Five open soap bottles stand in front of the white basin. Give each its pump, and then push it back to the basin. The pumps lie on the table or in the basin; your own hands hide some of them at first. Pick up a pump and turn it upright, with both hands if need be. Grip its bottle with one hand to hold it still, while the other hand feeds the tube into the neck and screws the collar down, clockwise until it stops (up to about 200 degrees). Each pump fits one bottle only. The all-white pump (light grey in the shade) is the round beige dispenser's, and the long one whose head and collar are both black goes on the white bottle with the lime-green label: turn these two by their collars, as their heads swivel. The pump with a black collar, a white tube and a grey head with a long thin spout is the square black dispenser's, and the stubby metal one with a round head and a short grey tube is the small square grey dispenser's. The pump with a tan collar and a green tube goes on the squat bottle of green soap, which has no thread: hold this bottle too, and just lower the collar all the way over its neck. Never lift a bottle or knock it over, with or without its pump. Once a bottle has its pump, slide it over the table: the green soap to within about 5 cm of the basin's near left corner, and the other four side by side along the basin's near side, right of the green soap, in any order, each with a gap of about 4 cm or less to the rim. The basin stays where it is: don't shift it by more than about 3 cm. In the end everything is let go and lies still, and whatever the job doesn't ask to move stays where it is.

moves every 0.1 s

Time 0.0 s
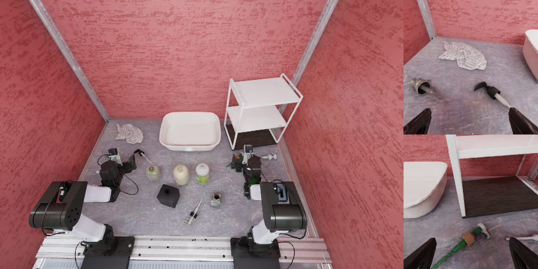C551 R553699379498533594600501502092 L397700375488532594599495514092

R497502500498499499473 L497504501496497498460
R495503499497497498473 L494509502492494495460
R493505499496496498486 L491511503489491493464
R492503500496495497500 L488508506490489492483
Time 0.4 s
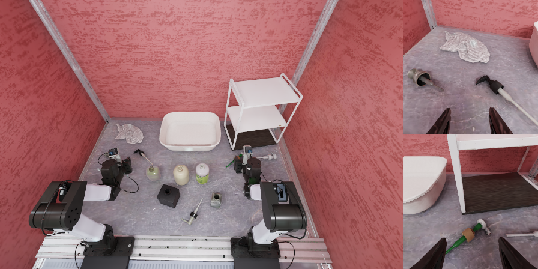C551 R553701378497537593600500503065 L396704375486540590598492519041

R488500501496493497500 L486503508489486491491
R484498503496492496500 L484501510487484490500
R481496502496491496500 L483499510486482489500
R481495502496490496500 L482500508485481489500
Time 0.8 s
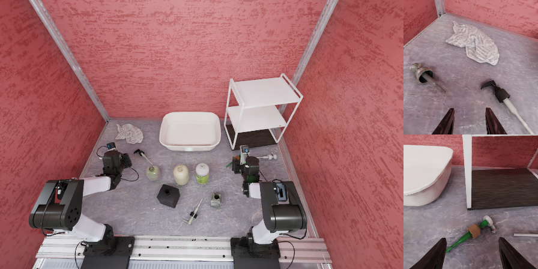C551 R549703378492543590600497510065 L394703380480551583594486532037

R482494501495490496500 L481504503483481489500
R482495501495490495500 L480507500482480489500
R481496500495490495500 L480510498481480489500
R481497499495490495500 L481511496480480489500
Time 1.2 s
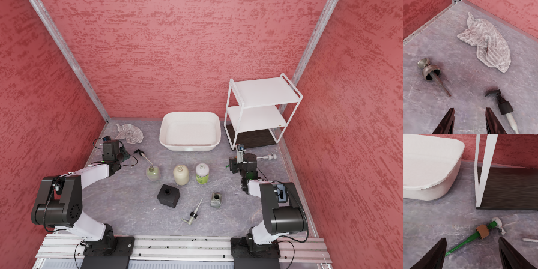C551 R545704379487549586598494518065 L389701384474565572585481549037

R482497498495490496500 L482509495480480489500
R482495499495490496500 L482507494480479489500
R482494499495490496500 L483506492480479490500
R481494499495490496500 L484506491480479490500
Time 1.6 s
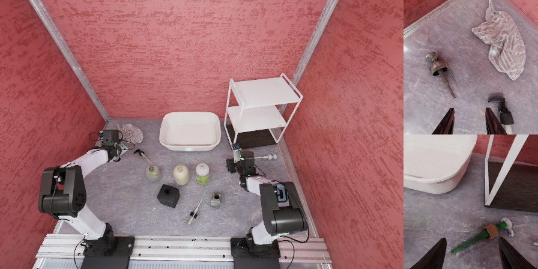C551 R540704378482555582596492527065 L386701387471578556573480565037

R481495497495490496500 L484506488480479490500
R482495496495490496500 L485506487479479490500
R483495496495490496500 L486505486479480490500
R483494497495490496500 L488505485479480490500
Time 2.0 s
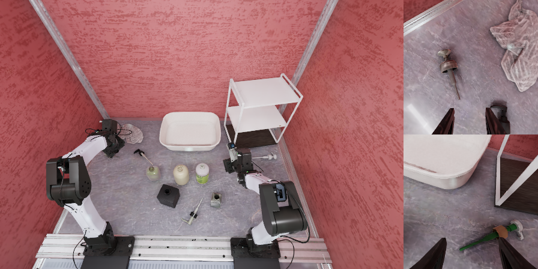C551 R536705378477561576593491535065 L381700389470588538558485580037

R482494497495490496500 L490506484479480489500
R482495496495489496500 L491506483480480489500
R483497495495490497500 L490507488483482490500
R485498495495491497500 L490507491486485492500
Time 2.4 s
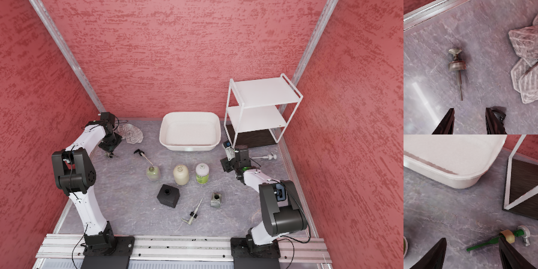C551 R532704377474564572590489542065 L378700390473594523543491590037

R487499496496492498500 L491507494489488493500
R489499497496494498500 L495506493491492495500
R491499498497495498500 L497508490492495496500
R491499499497495499500 L498509488493496498500
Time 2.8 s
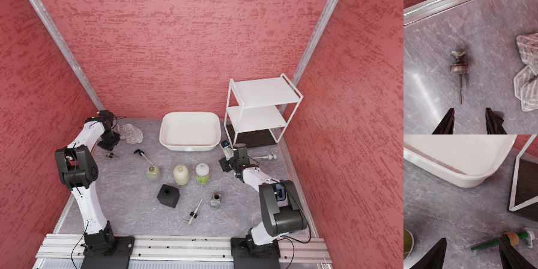C551 R530704377472567569588489547065 L376702391476596516535494593037

R491499499498495499500 L498511489494497498500
R491499500498495499500 L497513491495498499500
R490499500498495499500 L496515490494498499500
R490499501498496499500 L496516490494498499500
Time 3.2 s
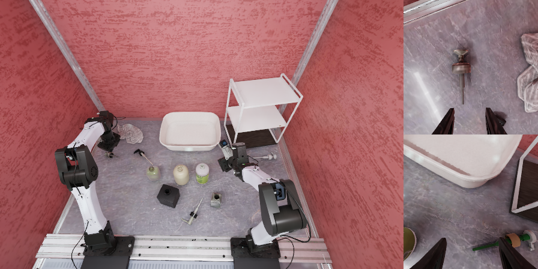C551 R528703377470568567586489550065 L376703390477596514534495594037

R492499500499497500500 L497514491494498499500
R494500500499497500500 L498511492495498499500
R496500500 L498510492495499499500
R496500500 L498509492496499499500
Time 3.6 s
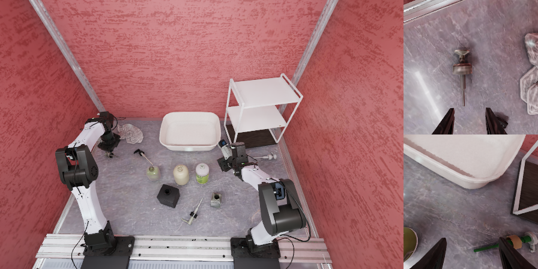C551 R527703377470569566585489551065 L376704390477596513534496594037

R496500500 L498509492496499499500
R496499500 L498508493496499500500
R497499500 L499505495497499500500
R498499500 L500502497
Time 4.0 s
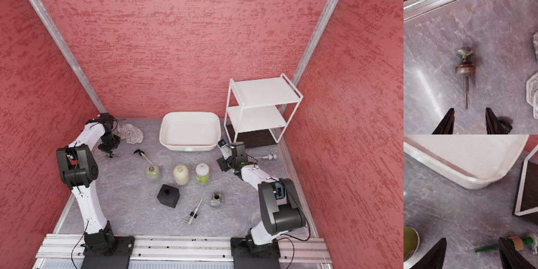C551 R527703377469569565585489552065 L375706389477597511533497594037

L500500497
L500499498
L500499498
L500499498
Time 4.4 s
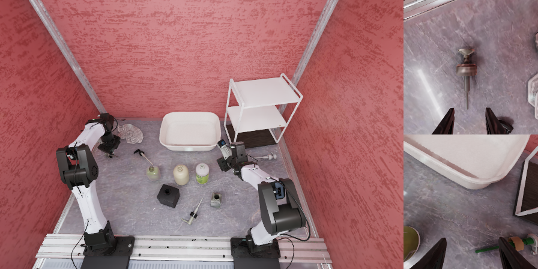C551 R526703377468569565585489552065 L375706389478597510533498594037

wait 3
L499498500
L499498500
L499498500
L496509503
L493517505502500500500
L492519506
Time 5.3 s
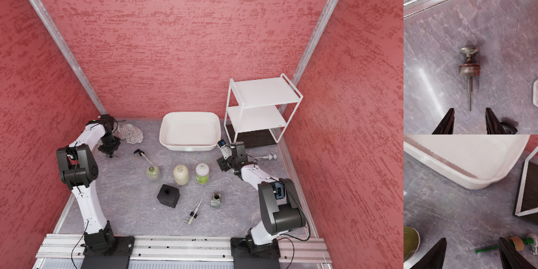C551 R526703377468569565585489552065 L375709387478597508532499595037

L491521507502501499500
L492520508
L494520507
L496518506501502499500
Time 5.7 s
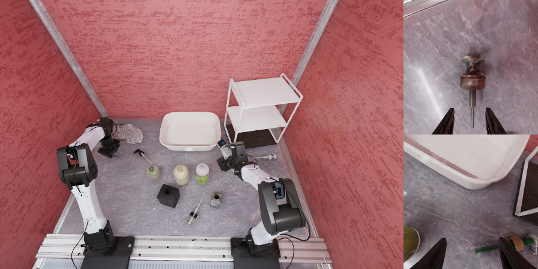C551 R526703377468569565585489552065 L372714387477597508531499595037

L497516506
L497514507501502498500
L497514505
L498513505
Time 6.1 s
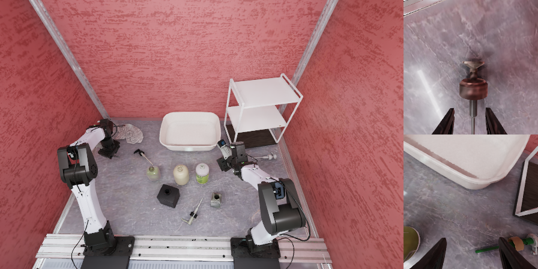C551 R526703377468569565585489552065 L371716388477597508531499595037

L499512505
L500512504500501498500
L500511504
L501510504
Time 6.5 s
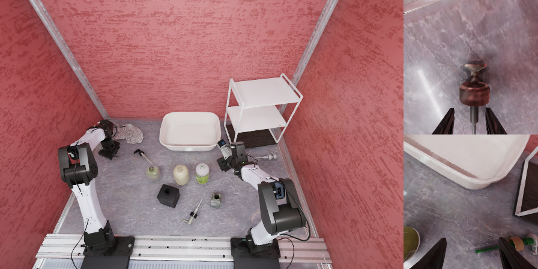C551 R526703377468569565585489552065 L371718388478597507531500595037

L501507504
L501506505
L501505505
L501505505
L501504505501501498495
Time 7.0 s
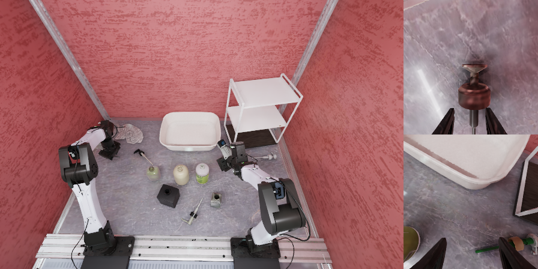C551 R526703377468569565585489552065 L371719388478597507531500595036

L500503504501501499495
L500500503501501499490
L500498503501501500490
L500497502501501500490
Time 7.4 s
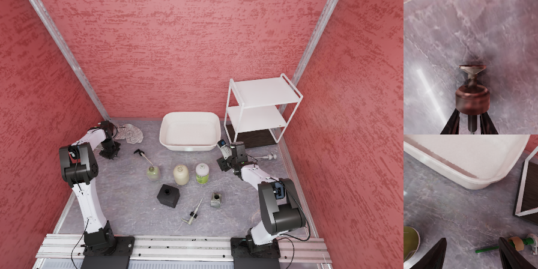C551 R526703377468569565585489552065 L371720388480598507532500595023

L499497502501500500490
L499497502501500500490
L499497502501500501492
L499498501501500501494
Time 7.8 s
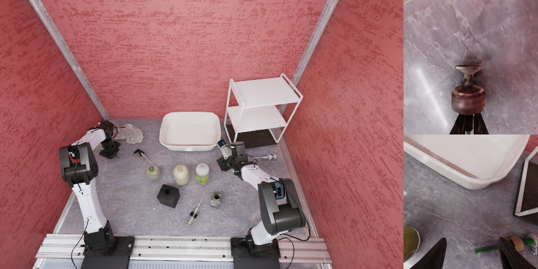C551 R526703377468569565585489552065 L371720388480598508532499595010

L500498501501500501495
L500498501500500501495
L500498500500500500495
L500498500500500500505
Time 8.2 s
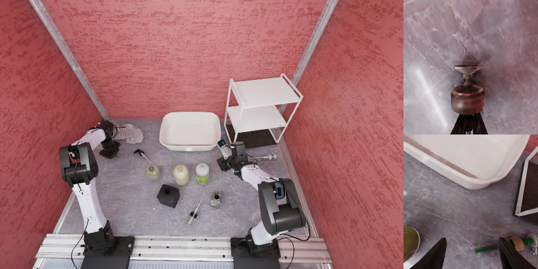C551 R526703377468569565585489552065 L371720389480598508532499595009

hold
hold
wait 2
R497498492496496500500 L502492496498500500500
R494496485493492499500 L504486491496500500500
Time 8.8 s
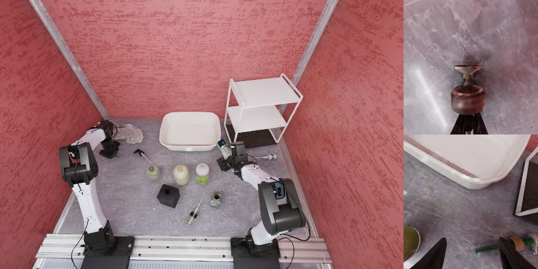C551 R526703376468570564584490553065 L371719389480598508532499595009

R492491481491489499500 L506472493498500500500
R491486478492487500500 L507461496501500501500
R493485479493489500500 L506461498
R493481477494488501500 L517457498505503503500
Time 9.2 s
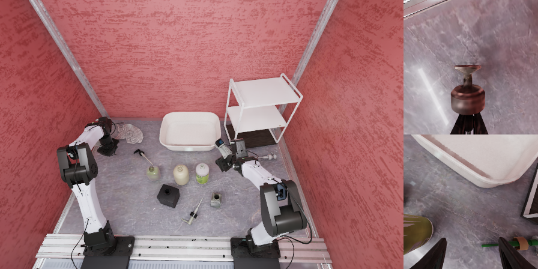C551 R524700373463574556578493562065 L371713389480598508533499595009

R493479476493487501500 L528458496506506504500
R495483479495489501500 L526467494505506504500
R494482478495488501500 L529473490505507505500
R494483475494488501500 L530479488505508505500
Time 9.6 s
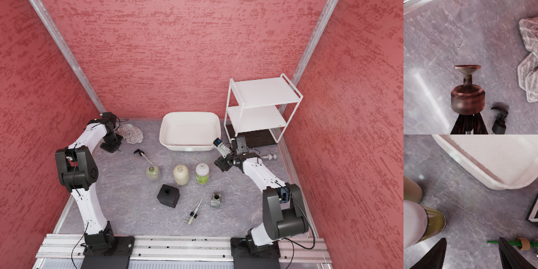C551 R521695369457576548571496570065 L381703388478596516541494591009

R495484478495489501500 L525485488504507505500
R493483476495489501500 L529481492507509506500
R491484473494488501500 L532478494510510507500
R491486475494489501500 L528481493509509506500
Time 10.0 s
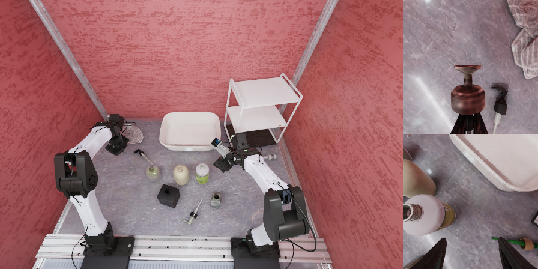C551 R519691365453578540564499577065 L391700384477595522550493586009

R490486473495488502500 L531479493510510506500
R488486470494486502500 L531480493511511507500
R488487471495487502500 L527484492510510507500
R487486471495487502500 L531483491511511506500
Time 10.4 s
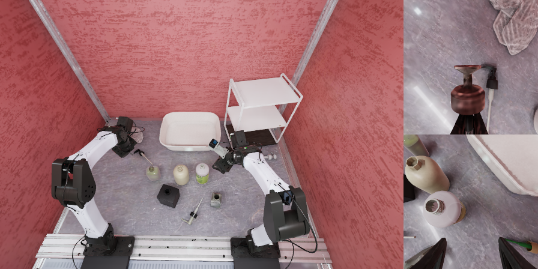C551 R516689360449580532555502583065 L403695381476592532560488579009

R487487469494486501500 L532482492512511506500
R488488470495488501500 L527484492511509506500
R488487469495487502500 L530483491512510506500
R489489467494487502500 L531483490513511506500
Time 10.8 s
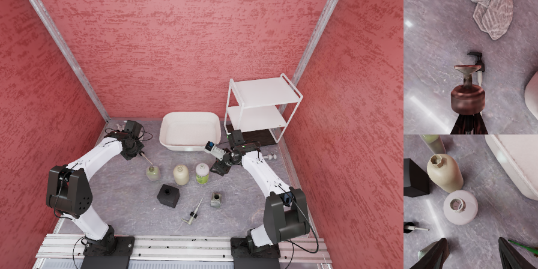C551 R513686355446581523546505589065 L413692378477588542570485570009

R490488470494488502500 L527485489512510505500
R490487469495487502500 L529484489513511505500
R490488467494487502500 L530484489515511505500
R491490468494488502500 L527487489514509505500
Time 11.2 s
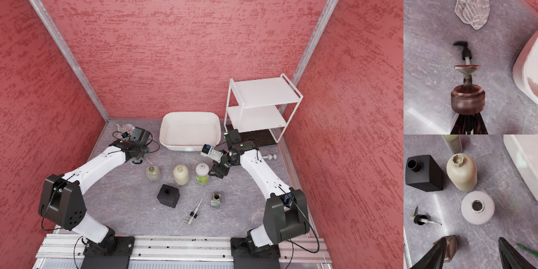C551 R510684349444582514535508593065 L424689372481583553580482558009

R491489467494487502500 L530487487514510504500
R491488466494487502500 L530486487516510504500
R492488468495488502500 L527488487515510504500
R492489467494488502500 L529487486515510503500
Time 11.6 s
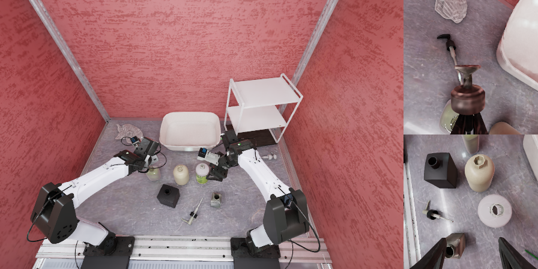C551 R507682344443582506526511596065 L434688367485577562586480546009

R493489466494488502500 L530487486516510503500
R493488468494488503500 L528488486515510503500
R494489467494488503500 L529489483516511503500
R494489467494488502500 L529488483517510502500
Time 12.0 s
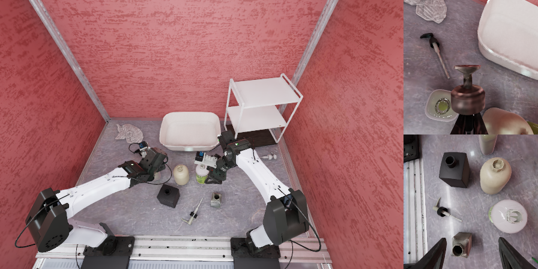C551 R504681338442582498516513598065 L444686361492570571592478531009

R495489468494488502500 L527489483516510502500
R495489468494488502500 L529488482516510501500
R495489468493488502500 L528488481516510501500
R495491468493489502500 L527488480516510501500
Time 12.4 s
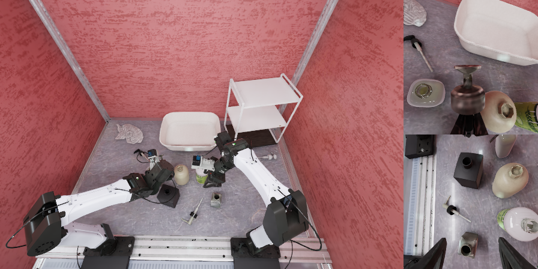C551 R502678332443581489503515599065 L457686352503560580597479512009

R495491469493489501500 L527489478516509500500
R496493470492489501500 L527489476516509500500
R496493471492489501500 L526490475515509500500
R496495473492490500500 L525493473515509500500
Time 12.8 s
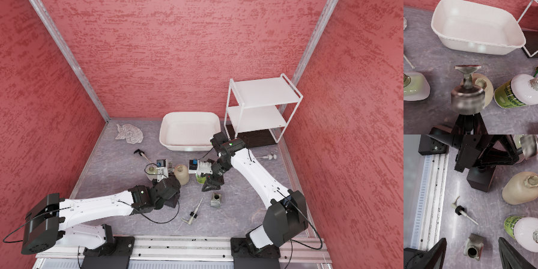C551 R500676327444581484494516599065 L466686344512552584598481498009

R495497473491490499500 L522497473514508500500
R494497474491490499500 L522500470514508500500
R497497479492492499500 L514500480511504500500
R497499481492492499500 L511507480510504501500
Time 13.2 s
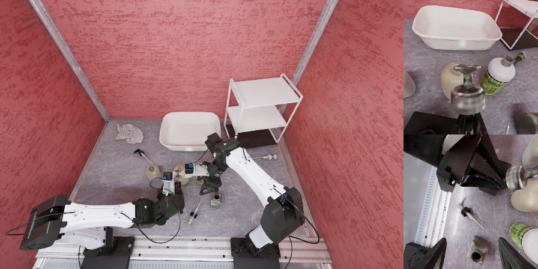C551 R497676323447581476484518597065 L475686332523543587597483482009

R496500482492492499500 L509513477510505503500
R494501481492491498500 L510520470511507504500
R496501482492493498500 L509516474509506503500
R494506482492492497500 L505514475510507503500
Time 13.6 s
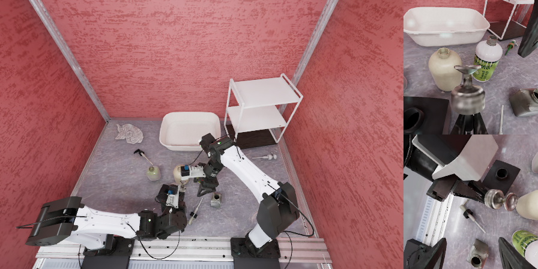C551 R494677321450582471476520595065 L479693323530538587595491472009

R492511482492491496500 L501512474511507502500
R491514482491490496500 L499514473511508503500
R492516484492491496500 L499514474511508504500
R493514486493493496500 L498510481510507503500
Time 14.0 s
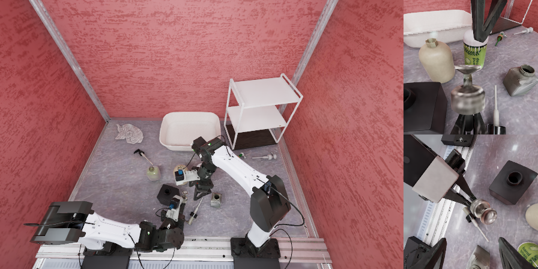C551 R489682318456581462468525592065 L480699314538533586592499460009

R494511488494494497500 L497507484509505503500
R495509489495495497500 L496505487508504502500
R497508491496497497500 L496504489507503501500
R500505492496498497500 L495503494506502501500
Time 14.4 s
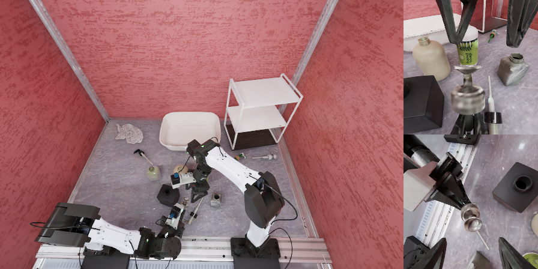C551 R487685317459581459465527590065 L480701309542530586589505455009

R502505491496498497500 L497502496505501501500
R503506489496499497500 L499501496505501501500
R503507487495499497500 L501502495505502502500
R504509485495499497500 L502502495505502502500
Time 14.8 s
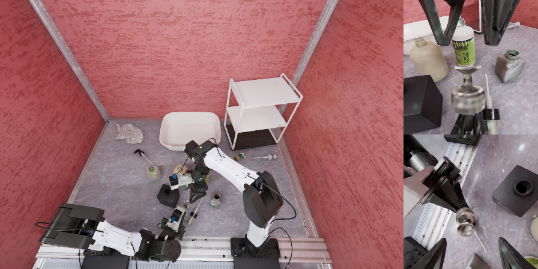C551 R485686317459582459462526589065 L481702308544528585587509452009

R506510484494500496500 L502501495505502502500
R507508486494500496500 L500500496504501500500
R507504488494501496500 L499499498503500499500
R507502489494501496500 L497498500
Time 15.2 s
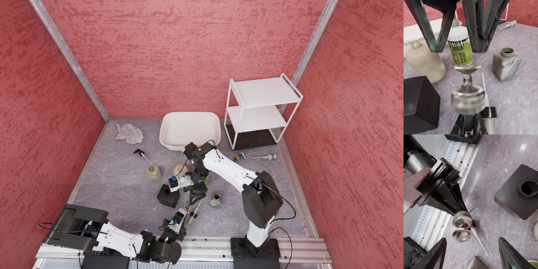C551 R484688316460582459462526589065 L482702307546527585586512450009

R508502489494501496500 L496498500
R508502489494501496500 L496499500
R508502489494501496500 L496499500
R508502489494501496500 L496500500
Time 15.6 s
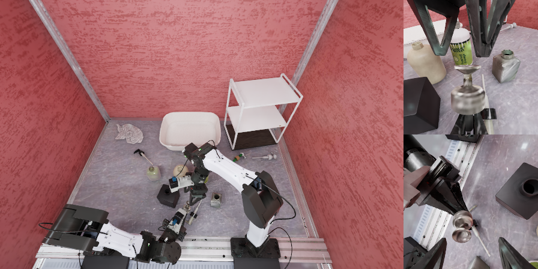C551 R485688315460581458462528588065 L482702307545526585586511451009

R506501491495501497500 L496501500
R504500494497501498500 L497502500
R501499496 L498501500
R500498498
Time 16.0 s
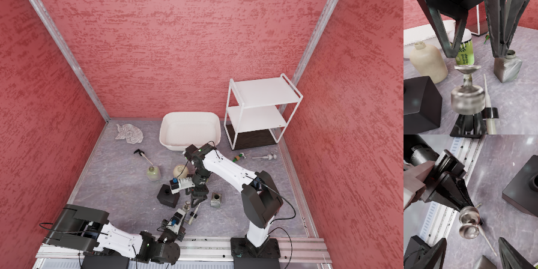C551 R487689313463581455464532588065 L481702307545525586587511451009

R499498499
R499498499
R499498500
R499498500
R499498500
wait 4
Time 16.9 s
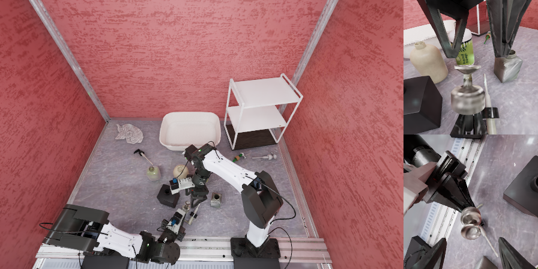C551 R486689313462581455464532588065 L481702307545525586587511451009

hold
hold
hold
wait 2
R494507498501500501500
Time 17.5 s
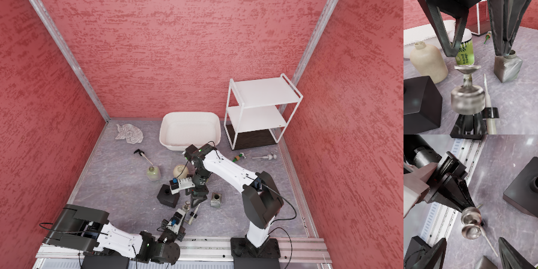C551 R486688313462581455464532588065 L481702307545525586587511451009

R490513495
R489514495501500502500
R489512496
R490510498
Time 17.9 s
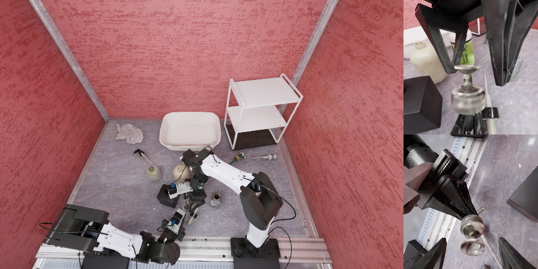C551 R484693310462581454463532587065 L481702307545525586587512451009

R492509498
R493507498501500501500
R494506499501500501490
R494506498501500501490
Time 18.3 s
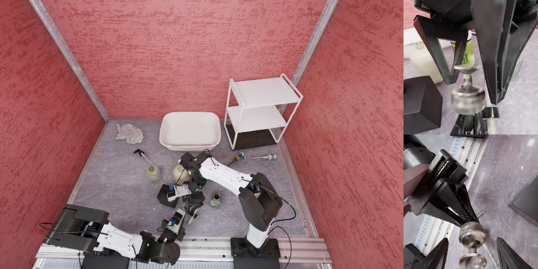C551 R483695308462581455463532587058 L481702307545525586587512451009

R495507498500500501495
R496506498
R496505499
R497504500
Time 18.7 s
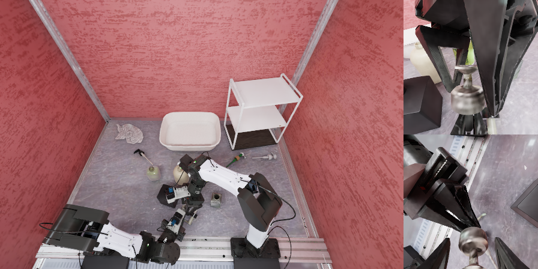C551 R482697307462581454463532587056 L481702307545525586587512451009

R497502501
R498500502
R498500501
hold
hold
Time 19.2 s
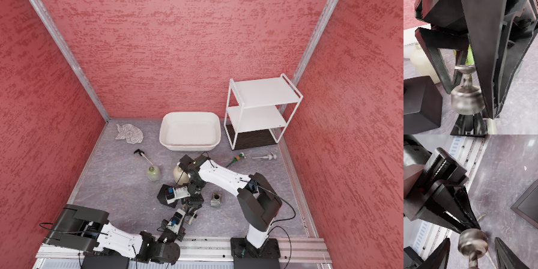C551 R482697307462580455463532587056 L481702307545525586587512451009

hold
hold
hold
hold
R500500500500499499491
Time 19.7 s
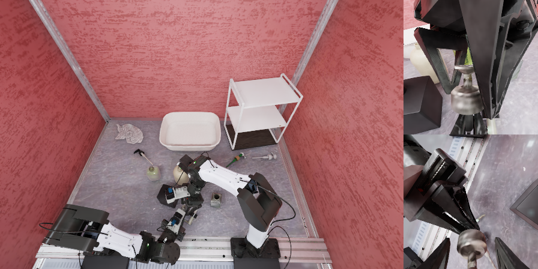C551 R481697307461580455463531587056 L481702307545525586587512451009

R500500500500499499491
R500500501500499499482
R500500501500500499482
R500500501500500499482
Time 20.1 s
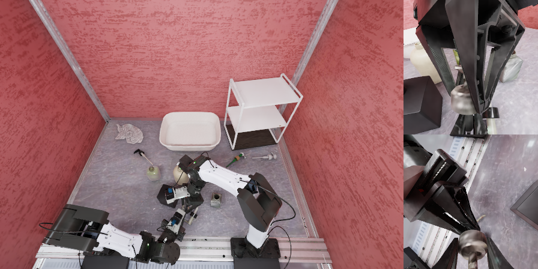C551 R481697307462580455462531587034 L481702307545525586587512451009

R500501501500500499482
R500501501500500499491
R500501501500500499491
R500501501500500500491
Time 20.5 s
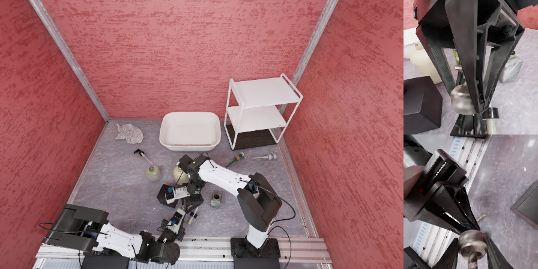C551 R481697307462580455463531587034 L481702307545525586587511451009

R500502501
R500502501
R500502501
R500502501
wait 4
L501501500500500501524
L501501500500500501524
